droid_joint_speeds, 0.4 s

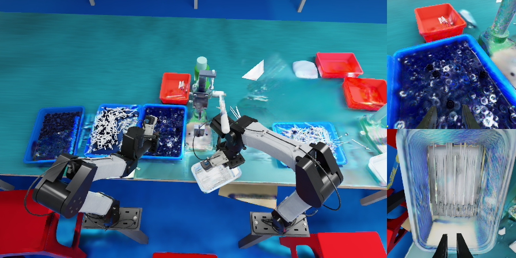R joints 42 93 66 -63 -7 -78, 196 -107 62, -7 9 -99, 87 49 -2, 12. L joints -22 80 19 31 -2 0, 331 180 52, 82 -30 -49, -35 -94 -1, 30. Camera -165 14 904, 52 1 -85, 3 -100 1

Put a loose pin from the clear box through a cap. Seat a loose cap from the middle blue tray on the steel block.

[0.02, 0.02, 0.00, 0.02, 0.01, 0.01, 0.87, 0.00, 0.00, 0.00, -0.01, 0.00, 0.00, 0.68]
